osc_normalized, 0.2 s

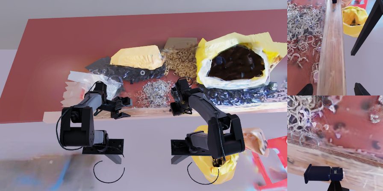R 188 -161 30, 9 11 -99, 30 -95 -8, 0. L 182 105 54, 5 -78 -62, -100 -6 0, 58. Camera -179 13 939, 46 1 -89, 1 -100 0

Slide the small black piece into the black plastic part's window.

[-0.018, -0.006, 0.028, 0.001, -0.019, -0.001, 0.48, 0.000, 0.000, 0.000, 0.000, 0.000, 0.000, -0.27]
